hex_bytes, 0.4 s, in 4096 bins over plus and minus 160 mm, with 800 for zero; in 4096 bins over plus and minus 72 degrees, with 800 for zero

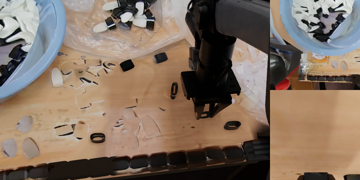R 171 675 297, 4 95 -31, 99 -1 11, 27. L -307 389 239, -7 90 44, 99 1 14, 92. Camera 699, 4 89 45, 100 -4 0

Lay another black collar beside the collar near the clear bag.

7F88028087FB7FE7F8D69800800800800800800000
